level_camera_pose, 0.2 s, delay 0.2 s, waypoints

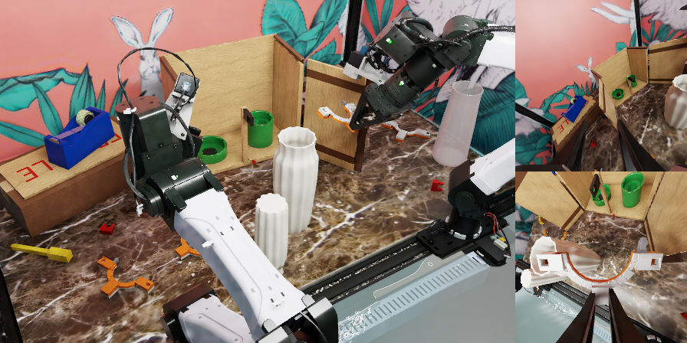R 197 572 875, -58 80 16, 64 33 70, 19. L -140 478 729, -2 19 98, 92 39 -5, 43. Camera 797, 0 62 78, 100 0 0
R549643469442580516564533570019 L465620432498519598592539495043

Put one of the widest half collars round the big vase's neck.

R529630471421561508540540582008 L474617437516507598582554483042
